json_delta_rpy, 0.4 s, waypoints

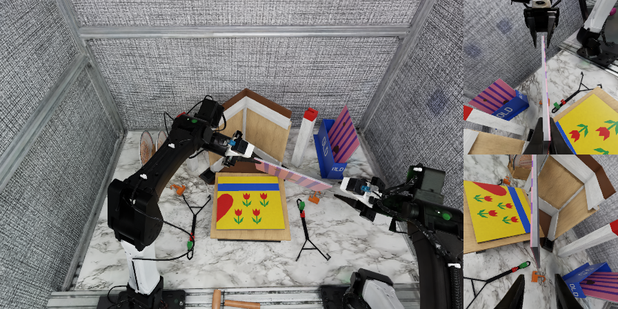R 217 -239 282, 62 63 -46, 77 -41 48, 33. L 304 -13 312, -23 -91 -34, -78 38 -49, 6. Camera -151 66 873, 65 -1 -76, -2 -100 0

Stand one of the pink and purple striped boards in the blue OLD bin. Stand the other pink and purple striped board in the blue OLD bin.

{"right": {"position": {"x": 0.7, "y": 12.6, "z": -1.4}, "rotation": {"roll": -0.1, "pitch": -0.9, "yaw": 1.8}, "grip": 0.36}, "left": {"position": {"x": -0.1, "y": 0.2, "z": -0.2}, "rotation": {"roll": 0.0, "pitch": 0.1, "yaw": 0.0}, "grip": 0.00}}
